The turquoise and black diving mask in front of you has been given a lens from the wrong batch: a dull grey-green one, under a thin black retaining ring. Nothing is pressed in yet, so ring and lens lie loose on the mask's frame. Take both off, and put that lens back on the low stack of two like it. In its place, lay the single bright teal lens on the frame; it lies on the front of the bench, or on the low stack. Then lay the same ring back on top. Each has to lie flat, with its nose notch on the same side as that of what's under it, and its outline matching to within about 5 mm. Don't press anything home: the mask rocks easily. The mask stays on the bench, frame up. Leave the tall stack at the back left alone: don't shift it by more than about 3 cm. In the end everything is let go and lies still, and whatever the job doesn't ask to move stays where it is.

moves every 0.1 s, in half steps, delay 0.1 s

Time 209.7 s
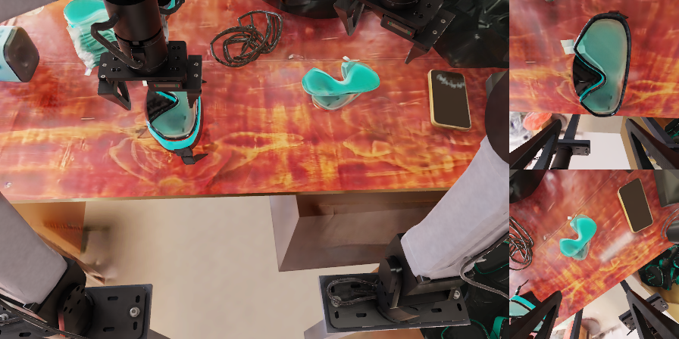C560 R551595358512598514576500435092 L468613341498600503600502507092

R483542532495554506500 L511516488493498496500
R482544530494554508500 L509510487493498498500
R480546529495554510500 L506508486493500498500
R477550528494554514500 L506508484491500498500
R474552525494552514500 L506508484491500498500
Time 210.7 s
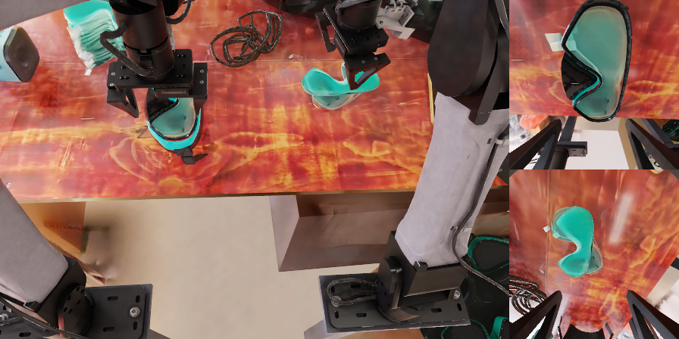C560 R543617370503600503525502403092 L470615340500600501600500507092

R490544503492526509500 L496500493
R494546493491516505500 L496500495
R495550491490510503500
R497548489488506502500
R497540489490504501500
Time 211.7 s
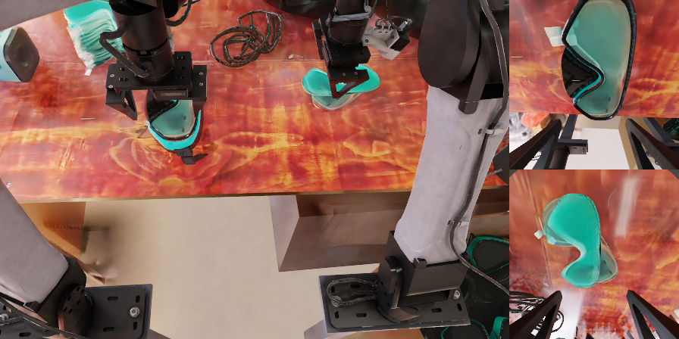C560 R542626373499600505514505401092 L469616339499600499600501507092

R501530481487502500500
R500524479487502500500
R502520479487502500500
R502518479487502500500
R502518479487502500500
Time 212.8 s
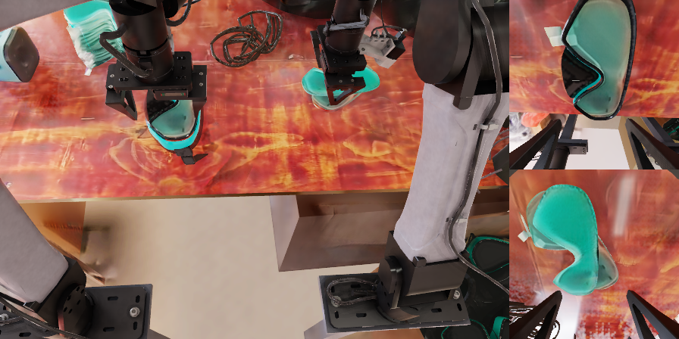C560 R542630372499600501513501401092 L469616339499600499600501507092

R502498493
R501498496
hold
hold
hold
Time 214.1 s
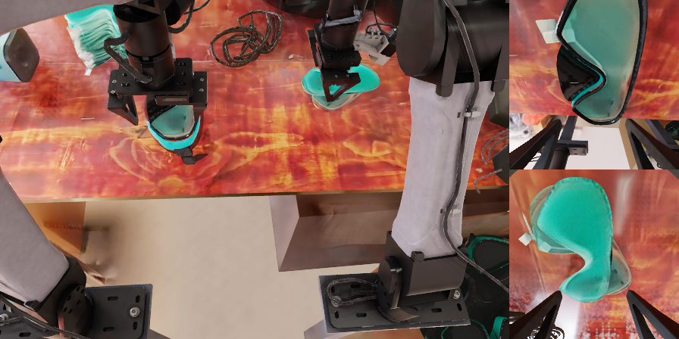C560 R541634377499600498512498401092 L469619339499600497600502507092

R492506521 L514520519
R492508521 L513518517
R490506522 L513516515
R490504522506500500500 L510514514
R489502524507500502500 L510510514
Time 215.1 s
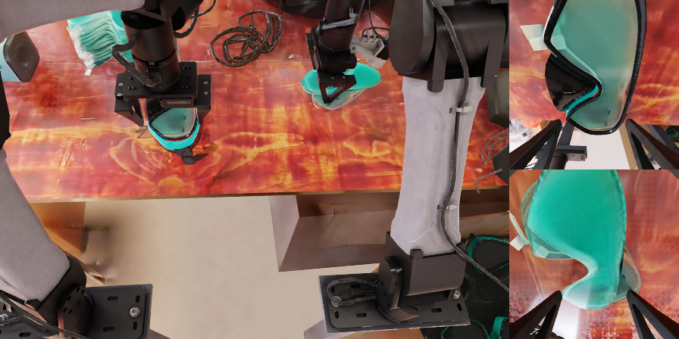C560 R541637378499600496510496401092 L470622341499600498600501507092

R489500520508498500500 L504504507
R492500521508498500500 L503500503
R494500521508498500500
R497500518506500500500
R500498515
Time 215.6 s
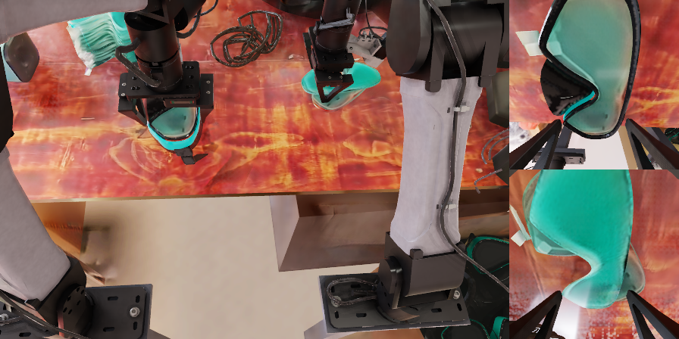C560 R539637379499600497511497401092 L471622342499600499600501508092

R501498510
R500496506
R501496504
hold
hold
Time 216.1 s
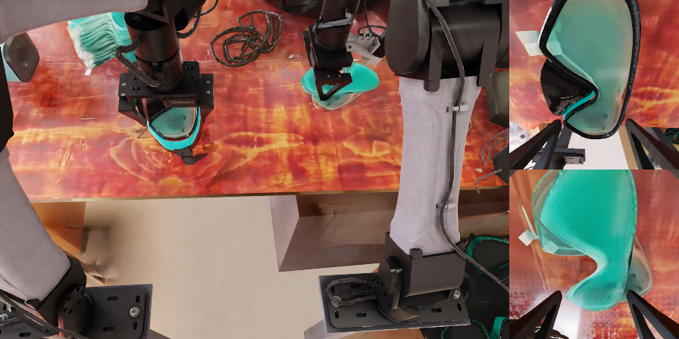C560 R539637381499600499511499401092 L471622342499600499600501508092

hold
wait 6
R501500498500500500495 L500500500500498500495
R501500498500500500495 L500500500500498500495
R501500498500500500490 L500500500500498500490
R501500498500500500491 L500500500500500500490
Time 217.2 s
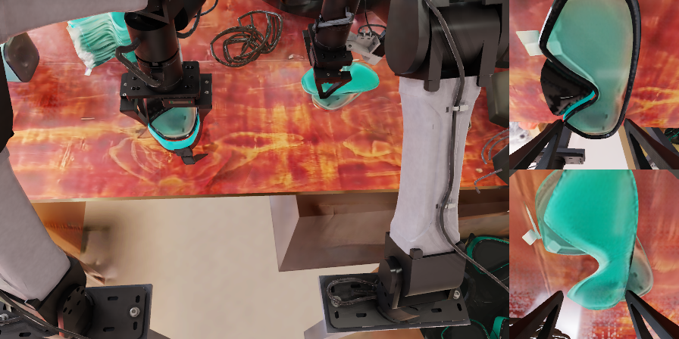C560 R539637381499600499511499401084 L471622342499600499600501508084

R501500498500500500495 L500500500500500500490
L500500500500500500492
L500500500500500500495
L500500500500500500495
R501502498 L500500500500500500505
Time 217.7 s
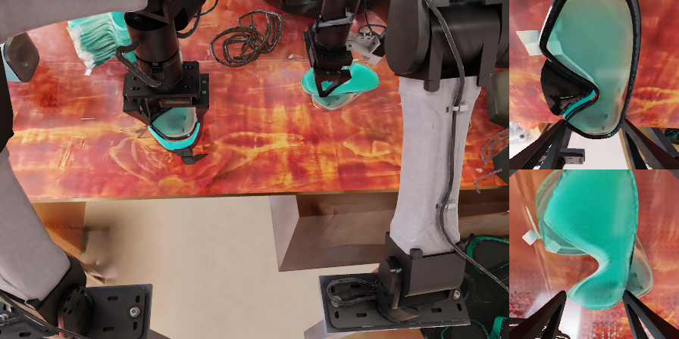C560 R539637381499600499511499401080 L471622342499600499600501508079

R501504498
R501504498500500500495 L500496500
R501504498500500500495 L500492500
R502502499500500500493 L500482500
R502502499500500500495 L500472500
R502498499500500500495 L500458500
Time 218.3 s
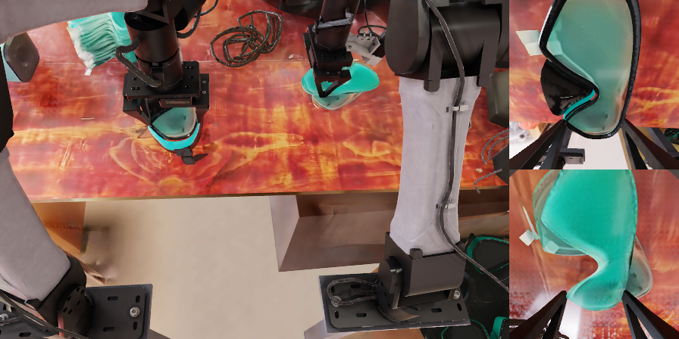C560 R539637381499600499511499401077 L471622342499600499600501508079

R500494500500500500505 L500446500
R500484500 L501442504
R500474500 L501446502
R500466500 L500456500
R500460500 L498466499
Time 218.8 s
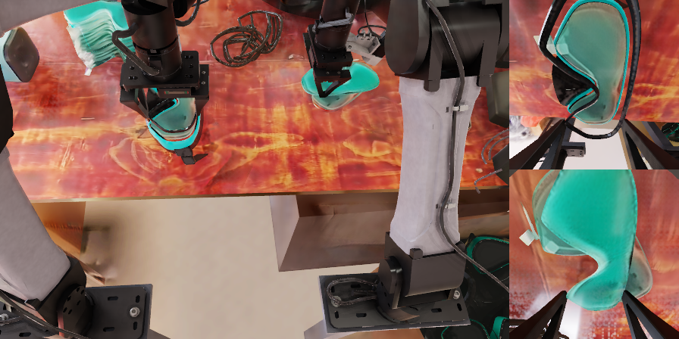C560 R539637381499600499511499401077 L471617342499600498600501508079

R502454499 L498472499
R501450502 L501472502
R500454500 L501472504
R500452500 L501472504
R502452499 L501476504
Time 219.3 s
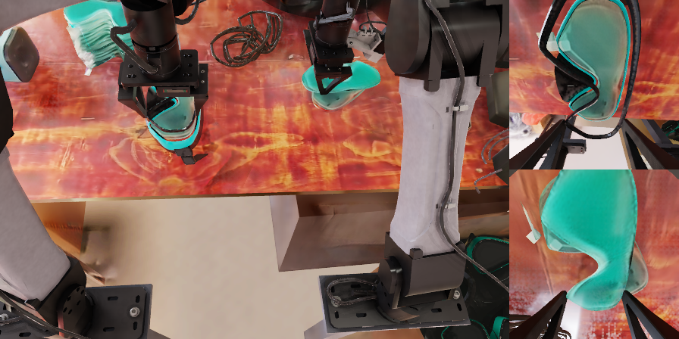C560 R539635381499600498511498401077 L471616341499600497600502508079

R500448500 L501482502
R501452502 L501490502
R501456502
R500458500
R501458502
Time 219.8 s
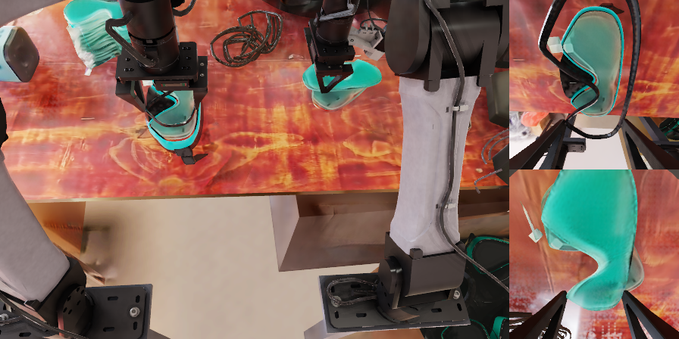C560 R539634380499600497511497401077 L471613342499600499600501508079

R501460502
R501460502
R501464502
R500472500
R500482500
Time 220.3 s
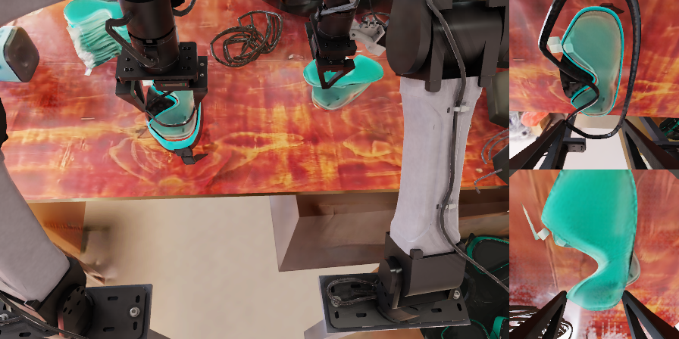C560 R539630381499600498511499401077 L471613342499600499600501508079

R500494500
hold
hold
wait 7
R502500485500498500500
R505496469
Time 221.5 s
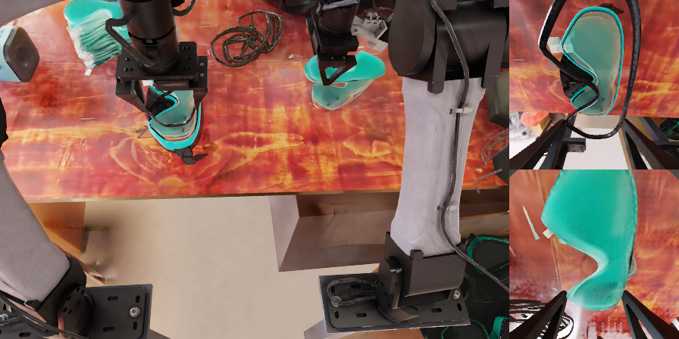C560 R539628380499600499511499401077 L471613342499600499600501508079

R510496443500494500500
R512494429504492499500
R508496450506492500500
R508500452508490500500
R510506451508488500500
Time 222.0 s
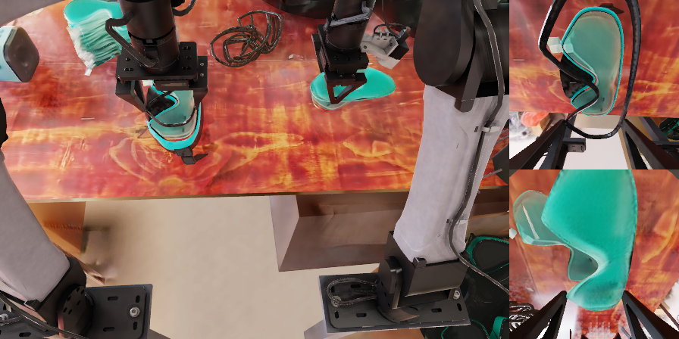C560 R541627367499600496512496401077 L471613342499600499600501508079

R514510429504486499500
R511506453506488500500
R511508455508488500500
R512516450508488500500
R512522436504486499500
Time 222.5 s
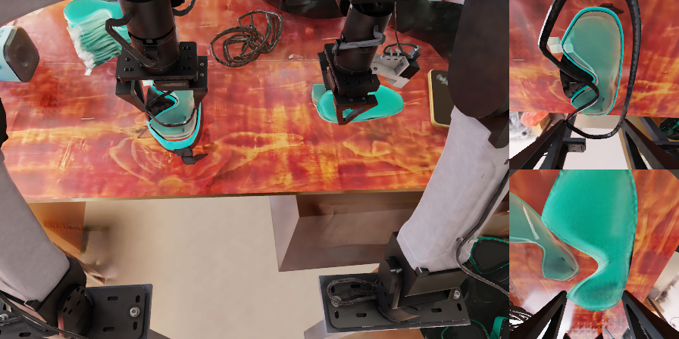C560 R543627354499600497516497401077 L471613342499600499600501508079

R510518451504488499500
R507528475506488498500
R505538488506490498500
R506544492504490499500
R505538496506490498500
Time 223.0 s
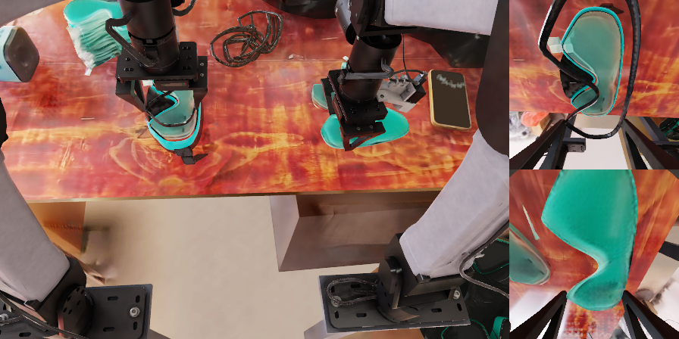C560 R545631343499600496520496402077 L471613342499600499600501508079

R504532501506490498500
R503524503506492498500
R504522505506494498500
R504526505504494499500
R503528503504494499500
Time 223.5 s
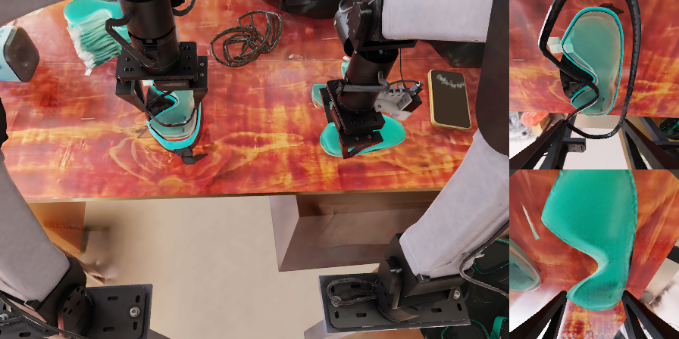C560 R545634343499600498521498402077 L471613342499600499600501508079

R503530503501494498500
R502528501501494498500
R504524501499494498500
R505524496499494498500
R505524496497494497500
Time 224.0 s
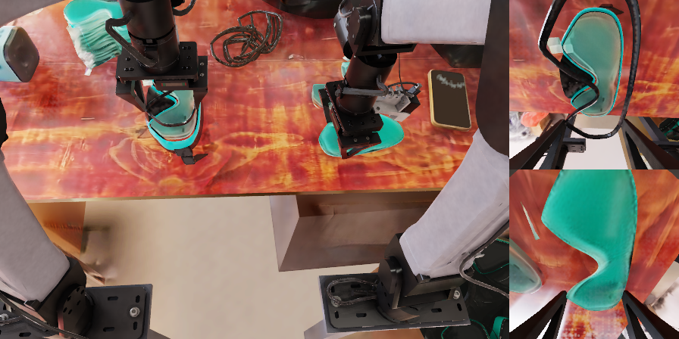C560 R544635344499600500521500402077 L471613342499600500600501508079

R505522496497494497500
R503522497497494497500
R505520494
R503518495
R503512497
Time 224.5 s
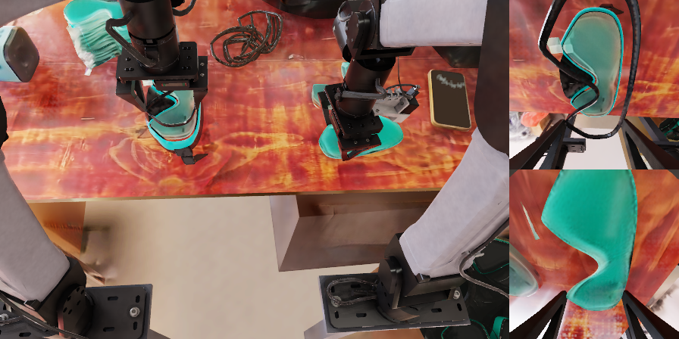C560 R545637343500600499524499403077 L471613342499600499600501508079

R500506500
hold
hold
hold
hold
R501500498500502500516 L491488497
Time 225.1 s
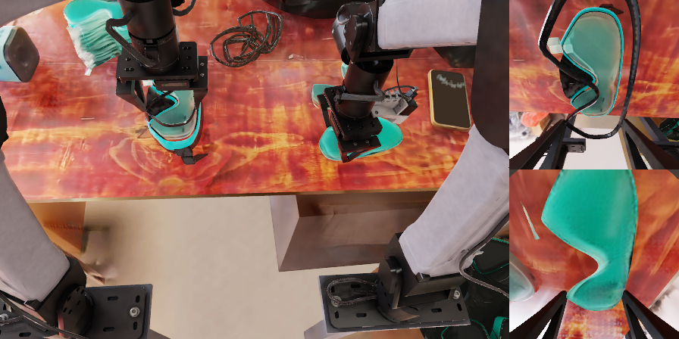C560 R545638343500600499524499403077 L471613342499600499600501508079

R501500498500502500516 L482478495
R499500498500502500510 L457474488
L428474476
L437478471
R501494502 L431482458496504501500
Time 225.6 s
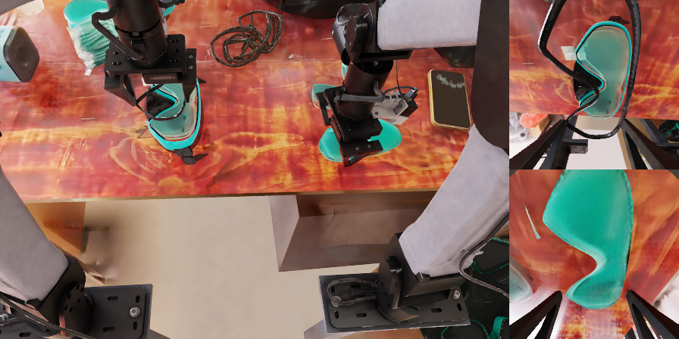C560 R545638343500600499524499403091 L464611344500600502599499512079

R501492502 L426492449492508502500
R500488500 L415498446492508502500
R498480501 L407496447492506500500
R498470501 L409496446494508500500
R498462501 L415496446494510500500
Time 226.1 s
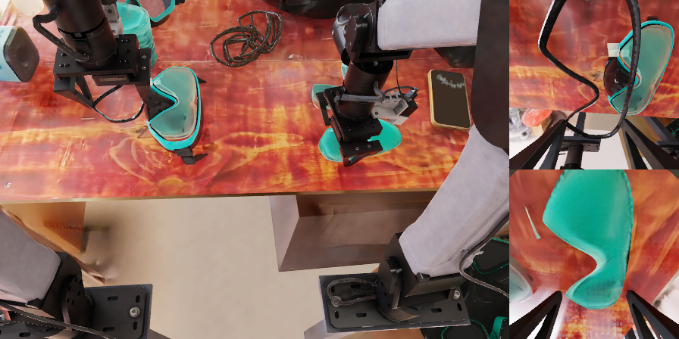C560 R545638343500600499524499403091 L450610340500600502599500512079

R498444501 L417498446494512500500
R495426506 L419498447494512500500
R493414506 L423498446494512500500
R484402501502498501500 L434500449494512500500
R472396492501492502500 L443500450494512500500
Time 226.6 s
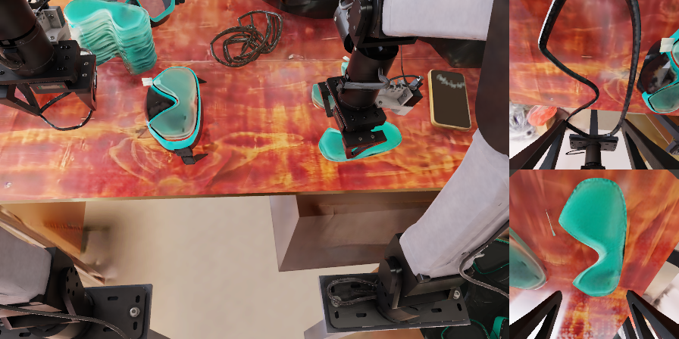C560 R545630345500600499524499403091 L430610336500600502599500513079

R469402486498490501500 L457500454494512500500
R457410484498478501500 L466498458493510498500
R448418480496466501500 L473498460495510497500
R433430478496456501500 L487498462495508497500
R425438481498450501500 L498498467495508497500
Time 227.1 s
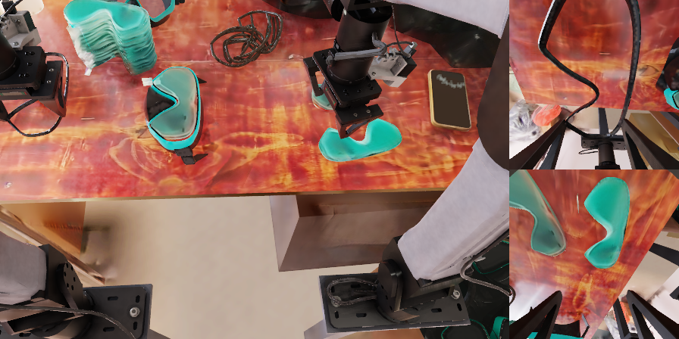C560 R535617345500600500539500408091 L421610333500600501599500511079

R419456481496448499500 L508498470495508497500
R420470482496448499500 L510498470495506497500
R420484484493448498500 L510498470495504497500
R421490486493448498500 L510498470495502497500
R419488489496448499500 L509498474
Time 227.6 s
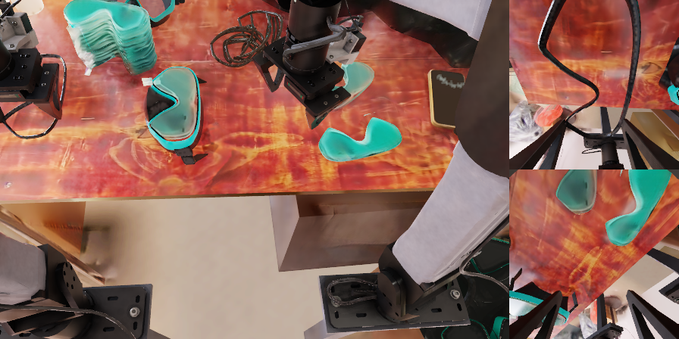C560 R518613343500600500567500426091 L421610332500600501600500508079

R418486491496446499500 L505500482
R418486491496446499500 L503502489
R418486491496446499500 L503502495
R419488489496446499500
R419488487496446499500
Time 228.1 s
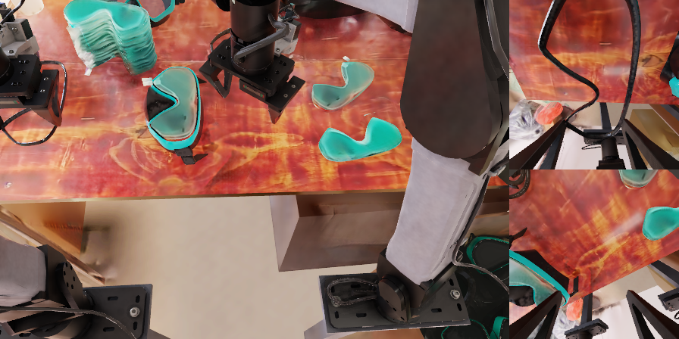C560 R500613343499600501588501452091 L422610329500600499600500508079

R419488487495446497500
R421490486495446497500
R448490486495460497500
R456492486495464497500
R463490488494466495500
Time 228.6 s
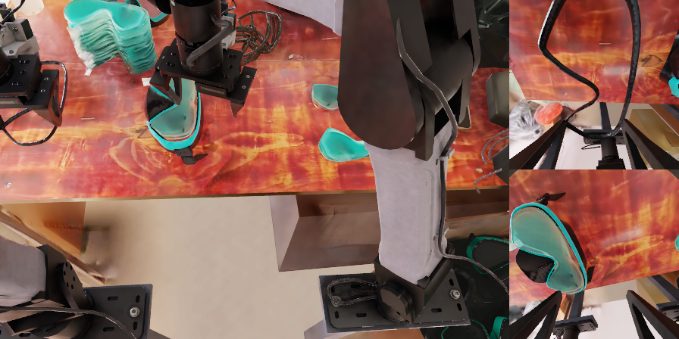C560 R486613342499600501598501478091 L422610329501600499600499508079

R455490490495466497500
R465494488495472497500
R475498485495476497500
R481500487495478497500
R480500489495480497500
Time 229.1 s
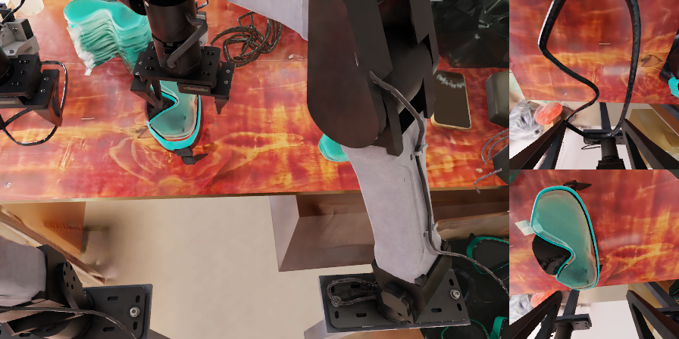C560 R479613342500600500600500493091 L422610329501600499600499508079

R480502489495482497500
R483500491496484499500
R486504489496484499500
R489506491498484499500
R489506491498486499500
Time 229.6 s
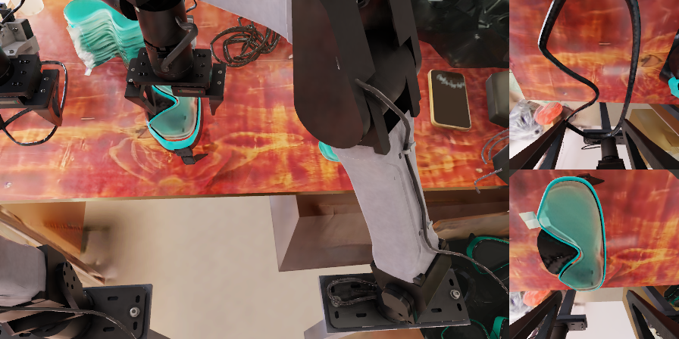C560 R477615342500600500600500500091 L422610329501600499600499508079

R489504493498488499500
R492504494498492501500
R493502496498494501500
R493500496
R493500496
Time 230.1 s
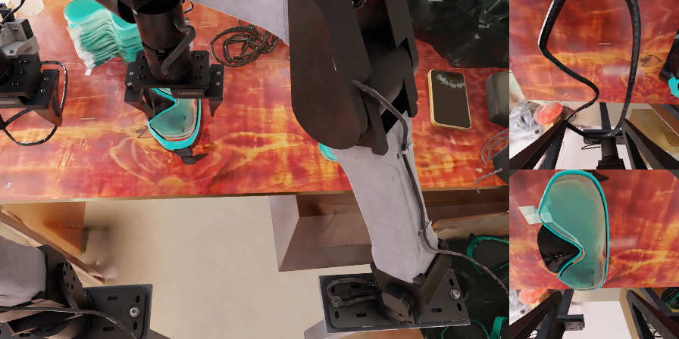C560 R476616341501600499600499504091 L422610329501600499600499508079

R493500496
R493498496
R493496498
R496494499
R499496498
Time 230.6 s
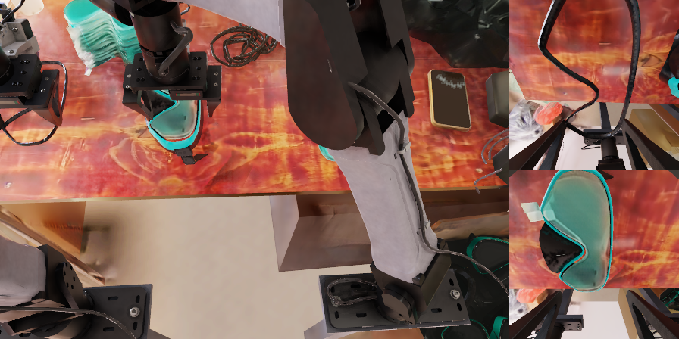C560 R475616341501600499600499505091 L422610329501600499600499508079

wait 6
R498508501
R493516504
R487524506
R483528505
R481522508
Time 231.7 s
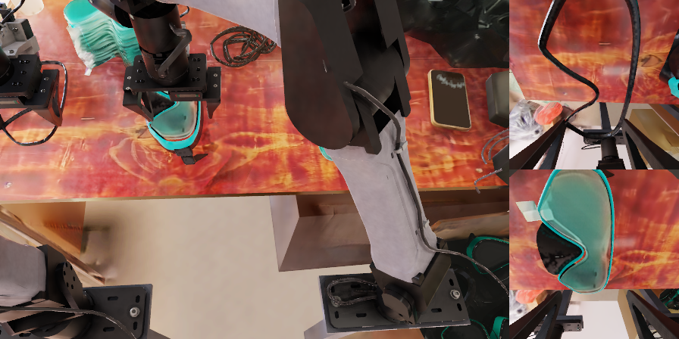C560 R476619341503600497600497506091 L422610329501600499600499508079

R478516509
R476514511504502507500
R474514512504502507500
R475516514506502507500
R475516514506502507500
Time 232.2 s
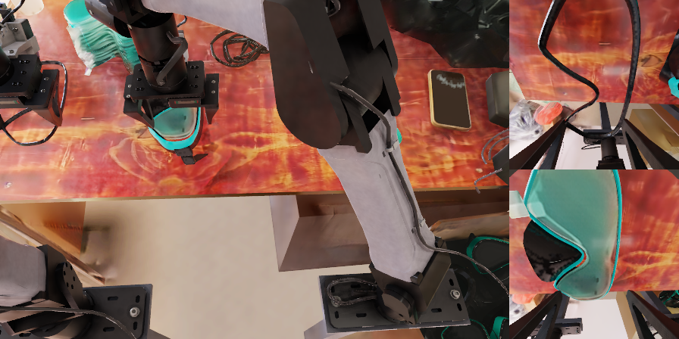C560 R475621341504600496600496506091 L422610329501600499600499508079

R477510513507502508500
R479506513506502507500
R483506512504502507500
R484506511504502507500
R484506511504502507500
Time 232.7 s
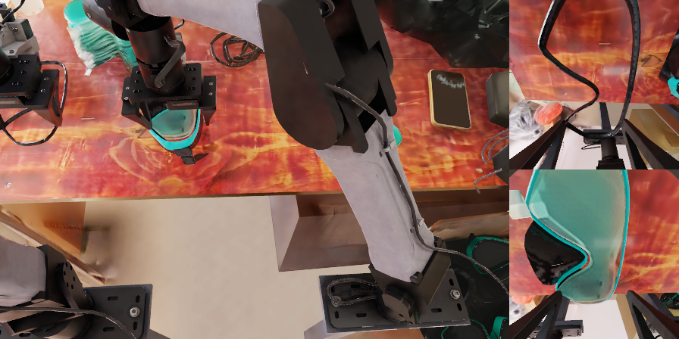C560 R474622341503600497600497507091 L422610329501600499600499508079

R486506508504502505500
R491506505
R496504501
hold
hold
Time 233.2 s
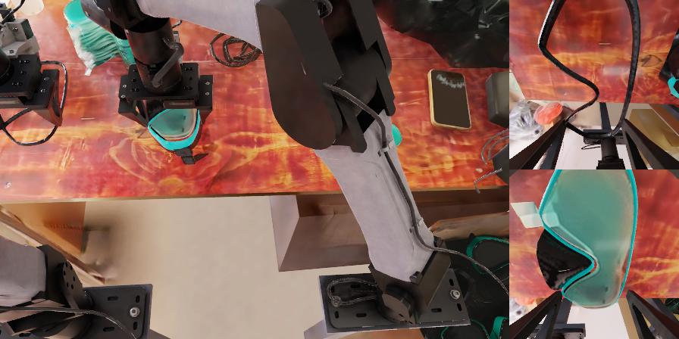C560 R472623342501600499600499506091 L422610329501600499600499508079

hold
hold
R502500499500502500495
R502500499500500500495
R502500499500500500490
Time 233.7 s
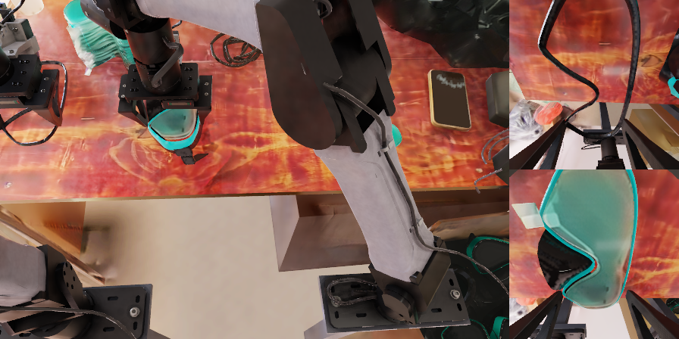C560 R472623342501600499600499506087 L422610329501600499600499508079

R502500499499500498490
R502500499499500498494
hold
hold
hold
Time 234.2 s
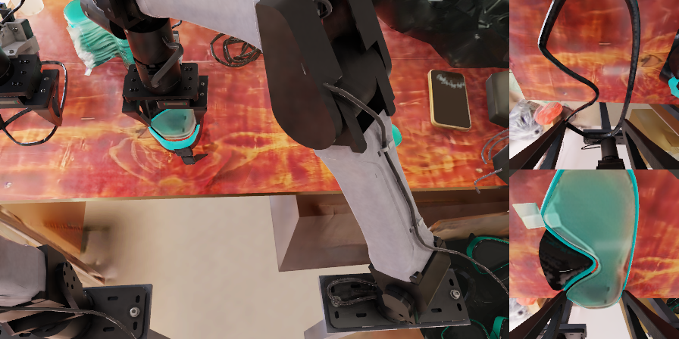C560 R471623342501600499600500506078 L422610329501600499600499508079

hold
R501504498
R501506498
R501506498
R502504499
R502504499
R502504499
R502504499
R502504499
R502504499
R502504499
R502504499
R502504499
R502504499
R502504499
R502504499
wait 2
R502502499
R502504499
R502504499
R502504499
R502502499500500500495
R502502499500500500495
R504502499500500500493
R504502499500500500495
R504502499500500500495
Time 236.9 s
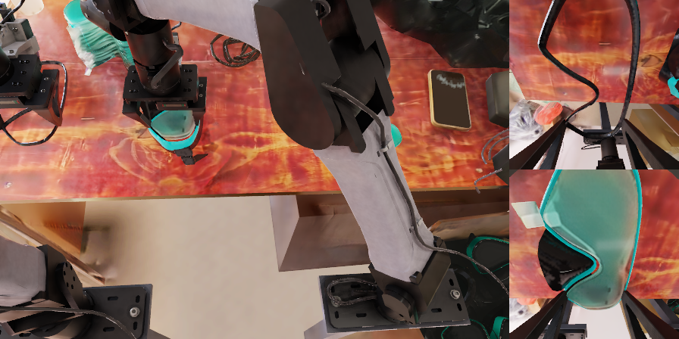C560 R471623342500600499600500506076 L422610329501600499600499508079

R504502499500500500505
hold
R504498499
R504494499
R504484499
R504474499
R504460499
R504448499
R502440499
R500438500
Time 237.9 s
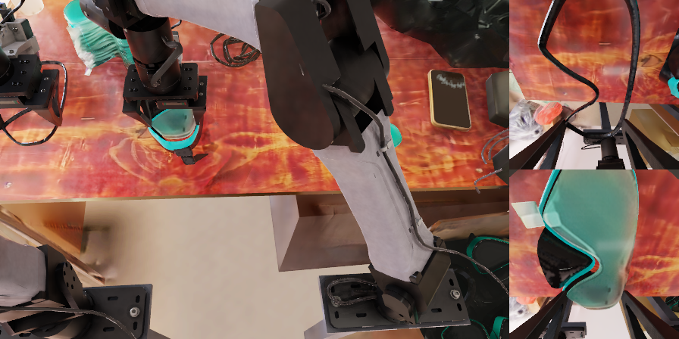C560 R472621342501600498600499506076 L422610329501600499600499508079

R500450500
R502462499
R500468500
R499468502
R497468503
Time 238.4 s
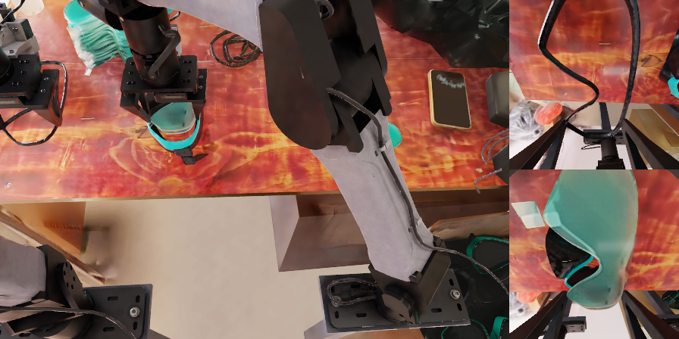C560 R472619342502600497600498506076 L422610329501600499600499508079

R495468504
R495472504
R499480502
R502488499
R502492499
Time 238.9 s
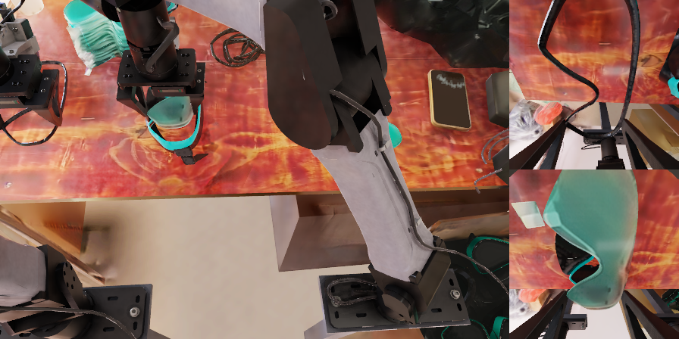C560 R471616342501600498600499506076 L422610329501600499600499508079

R500492500
R498492501
R498492501
R498492501
R498492501
R498494501
R498494501
R498494501
R498494501
R507484504501506502500
R518474505501510502500
R545472511501520502500
R571472514501526502500
R567482513500524500500
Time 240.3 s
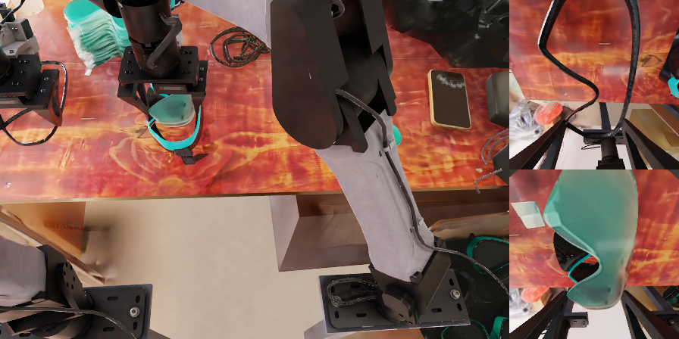C560 R476612342500600498600500500076 L422610329501600499600499508079

R568498519500526500500
R569510521500526500500
R579518520499528498500
R581512528502532501500
R581506534506534505500
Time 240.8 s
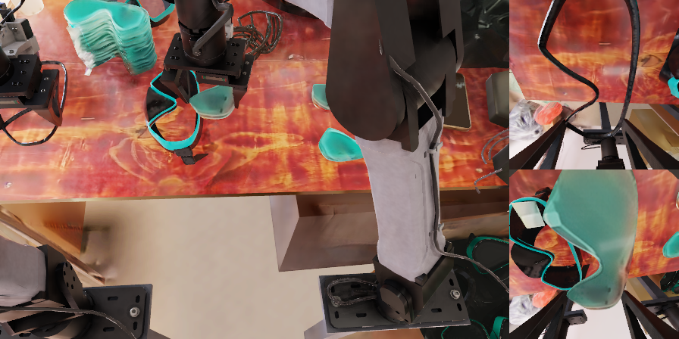C560 R490611344502600496599497484076 L422610329501600499600499508079

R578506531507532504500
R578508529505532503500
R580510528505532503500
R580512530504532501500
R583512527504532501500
